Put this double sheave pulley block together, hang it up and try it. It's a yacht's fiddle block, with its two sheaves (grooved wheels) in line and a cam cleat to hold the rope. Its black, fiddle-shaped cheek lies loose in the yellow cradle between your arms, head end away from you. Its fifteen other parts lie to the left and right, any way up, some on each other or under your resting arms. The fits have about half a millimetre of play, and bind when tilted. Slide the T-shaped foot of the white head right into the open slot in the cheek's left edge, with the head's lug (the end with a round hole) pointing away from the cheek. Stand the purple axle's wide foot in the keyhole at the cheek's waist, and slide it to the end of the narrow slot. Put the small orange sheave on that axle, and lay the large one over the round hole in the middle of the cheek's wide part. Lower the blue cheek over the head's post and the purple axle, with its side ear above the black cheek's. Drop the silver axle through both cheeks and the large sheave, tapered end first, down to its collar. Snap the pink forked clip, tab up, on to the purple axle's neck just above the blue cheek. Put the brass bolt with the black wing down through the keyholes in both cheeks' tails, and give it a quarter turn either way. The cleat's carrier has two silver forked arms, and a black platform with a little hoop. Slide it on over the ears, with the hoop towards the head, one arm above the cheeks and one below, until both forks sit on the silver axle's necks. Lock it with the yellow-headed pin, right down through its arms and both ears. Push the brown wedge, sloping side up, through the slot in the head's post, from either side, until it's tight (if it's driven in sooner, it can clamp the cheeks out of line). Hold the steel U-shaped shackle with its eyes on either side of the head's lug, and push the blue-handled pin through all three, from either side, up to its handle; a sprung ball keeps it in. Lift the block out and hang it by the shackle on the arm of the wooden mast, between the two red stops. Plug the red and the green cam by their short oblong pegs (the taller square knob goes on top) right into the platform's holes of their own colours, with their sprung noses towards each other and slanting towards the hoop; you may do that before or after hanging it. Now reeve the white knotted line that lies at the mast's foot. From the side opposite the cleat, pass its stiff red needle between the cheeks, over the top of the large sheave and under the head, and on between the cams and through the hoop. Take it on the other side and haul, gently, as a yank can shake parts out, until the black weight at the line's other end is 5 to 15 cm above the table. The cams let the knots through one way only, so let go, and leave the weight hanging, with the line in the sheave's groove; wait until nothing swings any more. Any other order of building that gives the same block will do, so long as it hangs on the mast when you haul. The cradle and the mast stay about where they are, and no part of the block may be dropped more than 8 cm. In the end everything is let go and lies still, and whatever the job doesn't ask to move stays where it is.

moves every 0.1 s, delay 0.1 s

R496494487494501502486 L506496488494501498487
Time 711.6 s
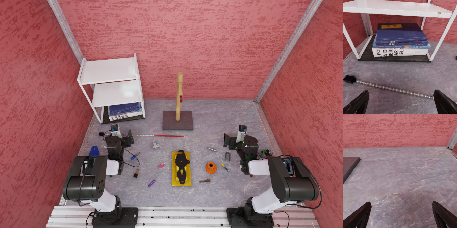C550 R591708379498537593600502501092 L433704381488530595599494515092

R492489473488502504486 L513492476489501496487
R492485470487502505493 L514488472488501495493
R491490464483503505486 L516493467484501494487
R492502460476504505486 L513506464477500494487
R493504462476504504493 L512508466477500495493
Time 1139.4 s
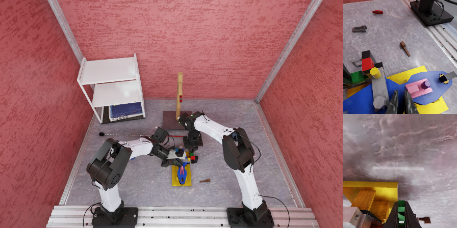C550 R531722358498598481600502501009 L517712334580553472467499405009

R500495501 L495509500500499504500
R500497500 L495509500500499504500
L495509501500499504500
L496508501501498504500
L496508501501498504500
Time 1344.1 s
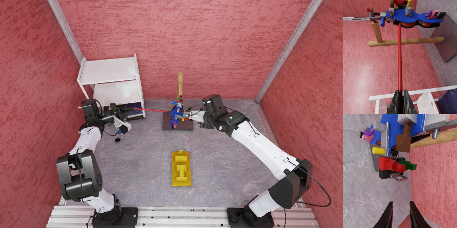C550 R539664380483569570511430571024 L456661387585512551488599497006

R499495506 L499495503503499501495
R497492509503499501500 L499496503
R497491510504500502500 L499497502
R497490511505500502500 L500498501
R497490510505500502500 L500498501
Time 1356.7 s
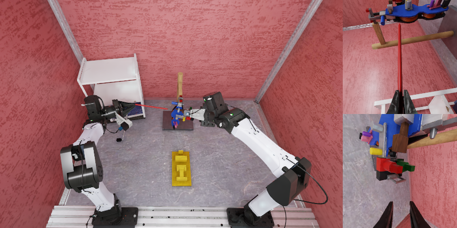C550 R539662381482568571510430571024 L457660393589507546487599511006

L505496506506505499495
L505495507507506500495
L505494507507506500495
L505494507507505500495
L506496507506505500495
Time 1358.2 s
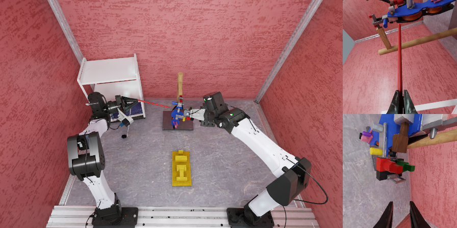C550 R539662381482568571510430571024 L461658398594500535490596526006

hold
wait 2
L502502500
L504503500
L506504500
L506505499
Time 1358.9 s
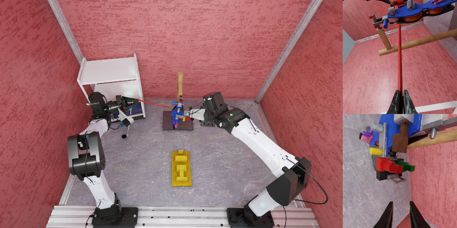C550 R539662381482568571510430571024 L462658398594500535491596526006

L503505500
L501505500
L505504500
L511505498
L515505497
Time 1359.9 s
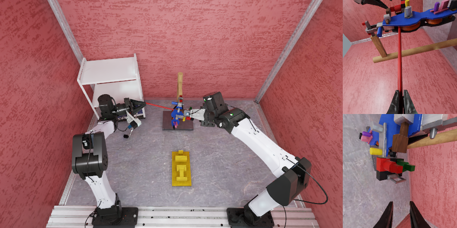C550 R539662381482568571510430571024 L471663397594501533492597521006

L515494493504498501495
L513493493504498501495
L511495494504498501495
L507497495503498501495
L505496496503498501495
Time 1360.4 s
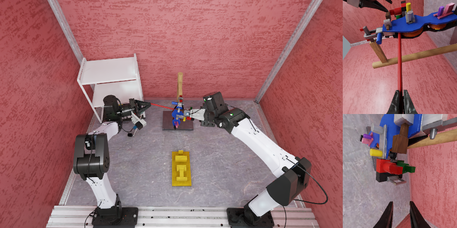C550 R539662381482568571510430571024 L477663396594500533491597523006

L504496496503498501495
L506497496503498501495
L507497495503498501495
L504496495503498501495
L501496496502498501495
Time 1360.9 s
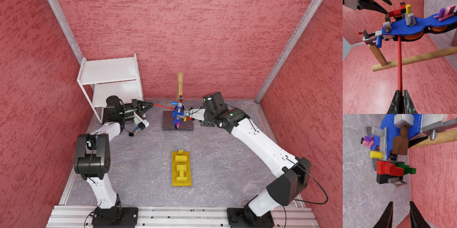C550 R539662381482568571510430571024 L480663396594500533492597523006

L498496496502498501495
L498496497502498501495
L498496496502498501495
L498496496502498501495
L498496497502498501495
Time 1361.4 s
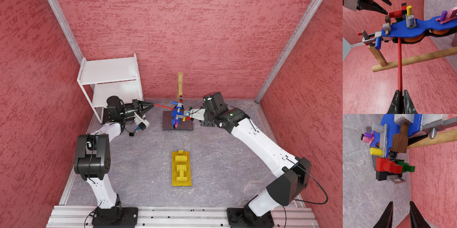C550 R539662381482568571510430571024 L480663395594500534491597524006

L499497498
L499497499
L499498500
L500498500
hold
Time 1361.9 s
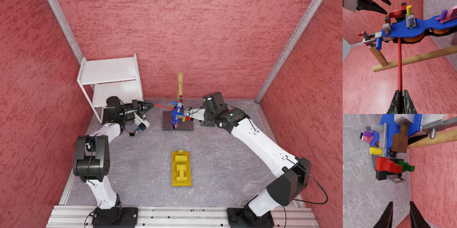C550 R539662381482568571510430571024 L480663395594501535490596525006

L500498499
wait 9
L503500501
L506500502501501500495
L509500501
L512501501
L514502501
L515502501
L514503501
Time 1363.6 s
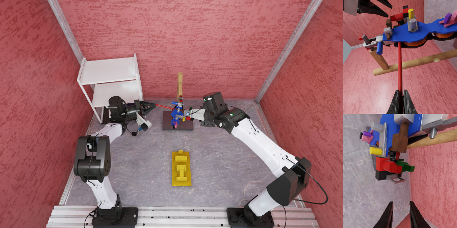C550 R539662381482568571510430571024 L484663394594501534490596525006

L514504500
L514504500
L514503500
L514502500
L514501499
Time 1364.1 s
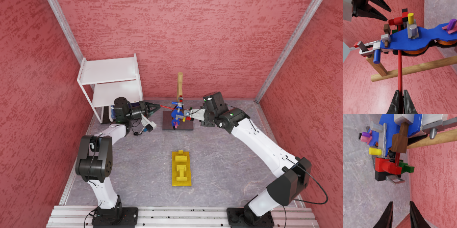C550 R539662381482568571510430571024 L490664393594501534490597524006

L514501499
L515501499502500499495
L515501499
L515501499
L510502500
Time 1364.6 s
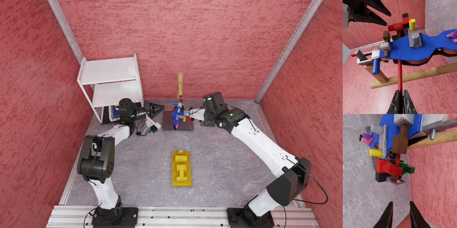C550 R539662381482568571510430571024 L495664392594501533490596525006

L509503501
L508504501
L510504500
L511504500
L511504500
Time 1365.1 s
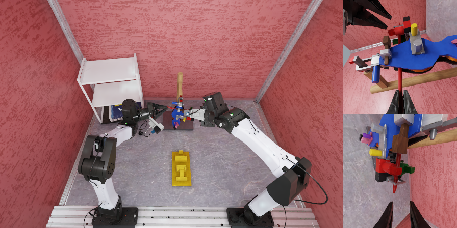C550 R539662381482568571510430571024 L498664391594500533491596526006

L510504501
L507504501
L505504502
L503504502
L502504502
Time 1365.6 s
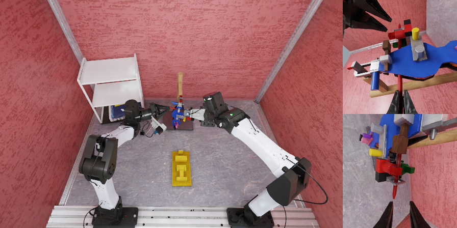C550 R539662381482568571510430571024 L501665391594500534491596526006

L502504502
L502504502
L502504502
L502504502
L501505502
L500506502
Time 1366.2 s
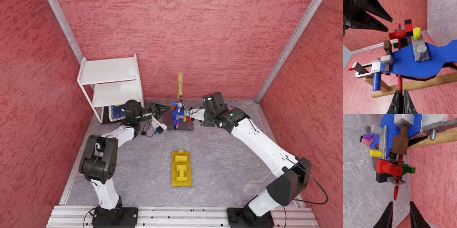C550 R539662381482568571510430571024 L501664391594499534491596527006

L500506502
L500504501
L500503501
hold
hold
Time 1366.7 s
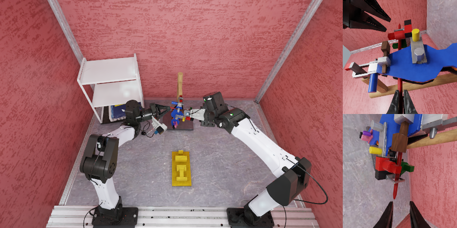C550 R539662381482568571510430571024 L501665391594500534491596527006

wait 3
R498502499500502500500
R495503499501503500500
R496504499502505500500
R496506500502506500500
R498507501503508500500
R499506502504509501500
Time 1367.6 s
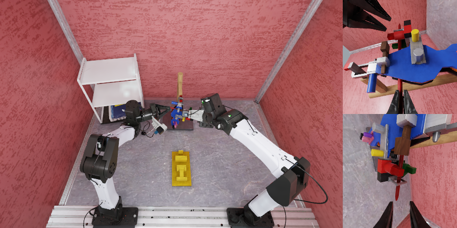C550 R538663381484568572512429570024 L501665391594500534491596526006

R499505503504509501500
R499504503504509501500
R499502503505509501500
R499505503504509501500
R499507504504509500500
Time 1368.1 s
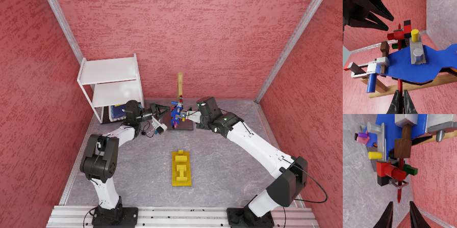C550 R537665380490566575518427566024 L501665391594500534491596526006

R499508506504509501500
R500509510503507500500
R501512511502506500500
R502512512501505499500
R502509510501504499500
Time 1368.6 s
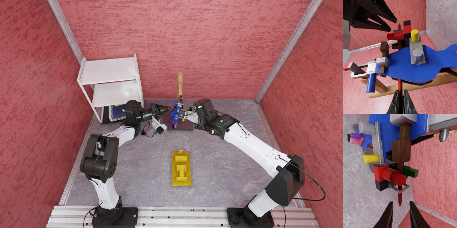C550 R537667382494563577523425563024 L501666391594500534491596526006

R502509510501503499500
R501509510
R501509511
R502509510
R502509507
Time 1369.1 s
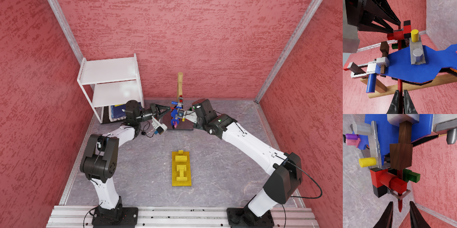C550 R536668384495563578523425562024 L501666391594500534491596526006

R501507505
R501506505
R501506504
R502506504
R502506504
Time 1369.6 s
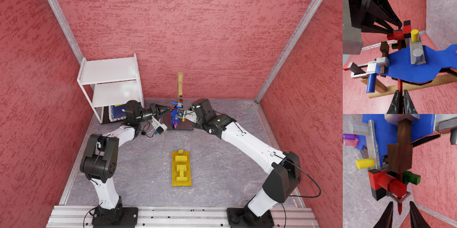C550 R536669385495563578524425562024 L501666391594500534491596526006

R502504503
R502502501
hold
hold
hold
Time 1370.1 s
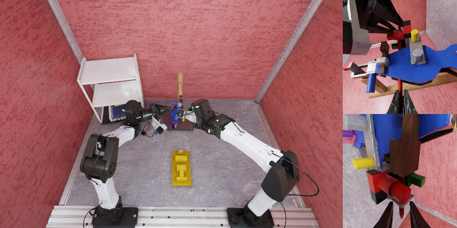C550 R537670385497563578524425562024 L501666391594500534491596526006

R500499500500500500476
R500499500500500500476
R500499500500500501492
R500499500500500500494
R500499500500500500494
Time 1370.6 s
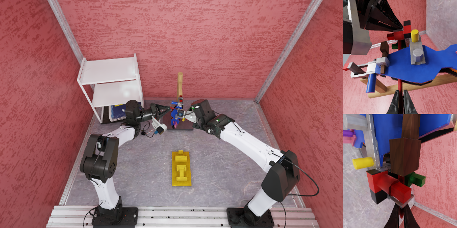C550 R537670385497563578524425562006 L501666391594500534491596526006

R500499500500500501494
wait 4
L500499500500500500521
L500499500500500500521
L500499500500500500516
R498499499
R498499499
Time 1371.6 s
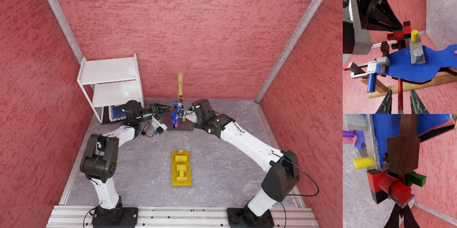C550 R537670386497563578524425561006 L501666391594500534491596526026

R498499499
R498499499 L493499499
R498499499 L486499498500499500500
R498499499 L480499494
L475500490
L471497484498499499500
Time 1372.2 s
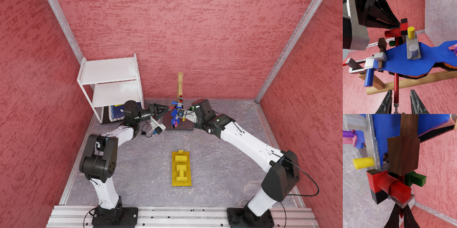C550 R537671386496563577524425562006 L497668392594501535490597524026

R501498500 L468493479496499498500
L478491479490497495500
L491491479485496492500
R507499499 L499494481481495490500
R515501498 L499496484478493488500
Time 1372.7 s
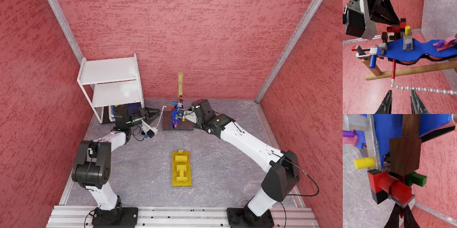C550 R537671385496563578524425562006 L489669386591503540494599508026

R521502496 L497495487478491487500
R524501496 L496494488478490487500
R523501496 L496493489479489486500
R521501496501497498494 L496493489479489486500
R521501496501497498494 L495494489478489485500
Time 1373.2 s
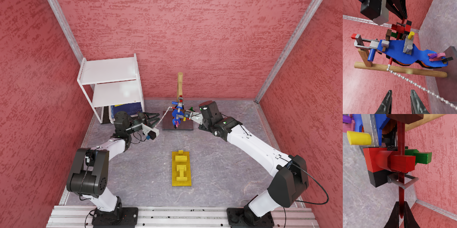C550 R546672383497563578526426561006 L488671382586504550508597477026

R521501496501497498494 L495495490478489485500
R521501497501497498494 L495496490478489484500
R520501497 L495499489478489484500
R520502497 L494500489478489483500
R520502496 L494500489478489482500
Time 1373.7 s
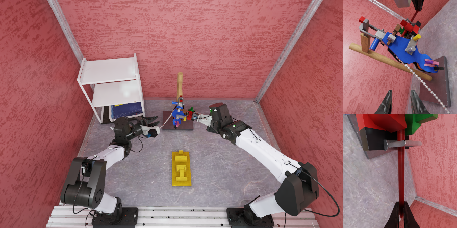C550 R554673382497563578526425561006 L486672378580506560528584454026

R521503496 L494499489478489482500
R522504496 L494499489479489482500
R522504496 L494499489479489481500
R522504496499498498494 L494500489479489481500
R521504496499497498494 L494501489479489480500
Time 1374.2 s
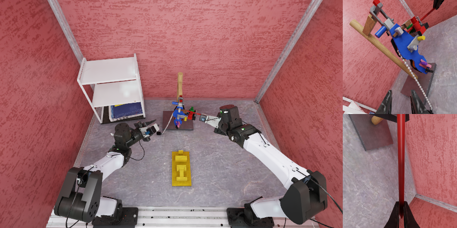C550 R563674380497562578526425561006 L485673374574508567548564440026

R521505496499497498494 L493500489480489480500
R521507495499497499494 L493500489481489480500
R521508495498497499494 L493501489481489480500
R518510495497496501494 L493501489482489479500
R515513496495496503494 L493502489482488479500
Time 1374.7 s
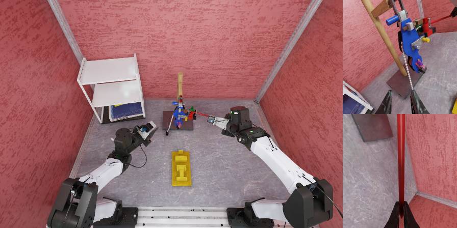C550 R571675379496563578527426561006 L484675370566512574567535434026

R510515496493495505494 L493502489482488478500
R506516496492495505494 L493501489483488478500
R502518495491495506494 L493499492488491484500
R501522494490495506494 L494498495493494490500
R501525494489494506494 L496497498498496494500
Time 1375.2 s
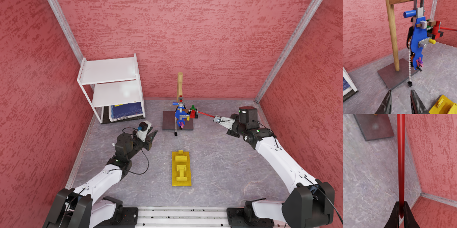C550 R576677379488565575532431565006 L482677367559515579580503440026

R501527494488495507494 L498496498500498497500
R500529494487494508494 L499495497
R499530493487494509494 L500495497
R499530493487493510494 L500495497
R498530492487493510494 L500496498
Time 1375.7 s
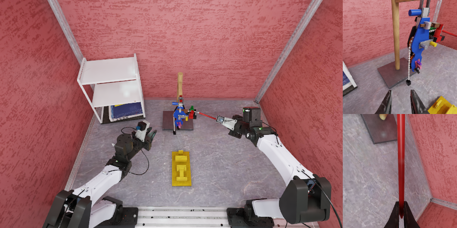C550 R577683379478569569536441572006 L482677366558515580581500441026

R497531492486493511494 L500496499
R496532491486493511494 L500496500
R496533491486492511494 L500496500
R496533491487492511494 L500497500
R495533490487491512494 L500497500
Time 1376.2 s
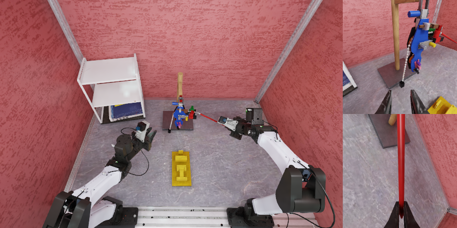C550 R577690379464572560540454579006 L481676366558514580581501442026

R493533490487491513494
R491533490488490514494
R492534491488490514494
R491533491489491514494
R489532492490491514494
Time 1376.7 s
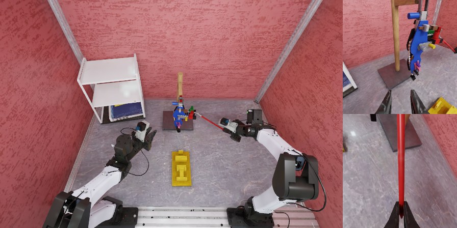C550 R575699379448570549540469586006 L481676366558514580581501442026

R488530492492491514494
R487531491492490514494
R488531491492491514494
R487531491492491514494
R485528491493491514494
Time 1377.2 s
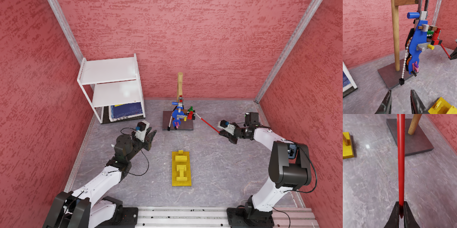C550 R571707380435564541537479591006 L481676366558514580581501442026

R483528491493491514494
R485526491493492512494
R487524492494493511494
R488521492494494509494
R487519492495494509494
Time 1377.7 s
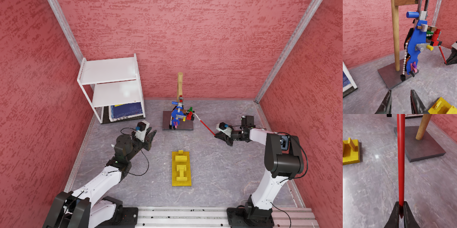C550 R567715380423555533532488594006 L481676366558514580581501442026

R486516493496494510494
R485516493496495511494
R485516492496495510494
R485516491495495509494
R487515490494496509494
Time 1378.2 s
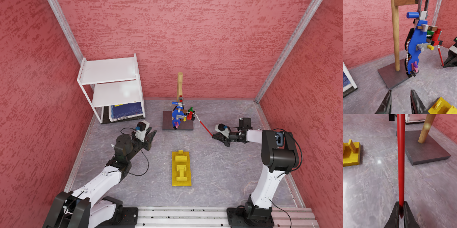C550 R564718381418547531530489595006 L481676366558514580581501442026

R488515490494496508494
R488515490494496508494
R488516489493496508494
R489515489493496508494
R492513488493497506494
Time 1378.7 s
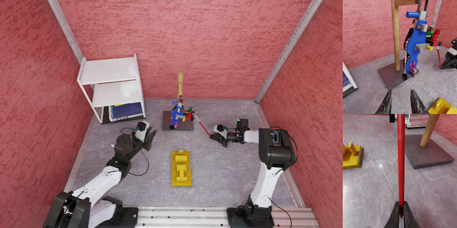C550 R561720382414542529528490596006 L481676366558514580581501442026

R494511488493498504494
R495511488493498503494
R495511487493498503494
R495511487493498503494
R496511488493498503494
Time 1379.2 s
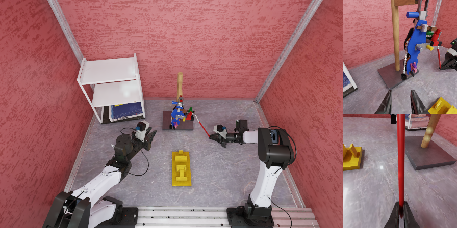C550 R560721382413541529528491596006 L481676366558514580581501442026

R498509492495499502494
R500506495496500501494
R501503497
R501502499
R501502499
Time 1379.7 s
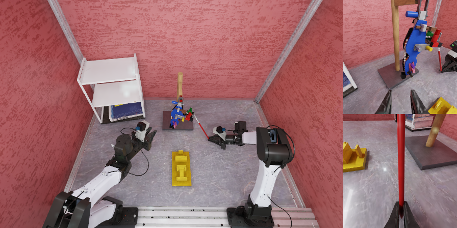C550 R559722380412539526526495596006 L481676366558514580581501442026

R502502500
R502502500
R501502500
hold
hold
R501502500
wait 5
R501501501500500499520
R501501501500500499520
R500500501500500499516
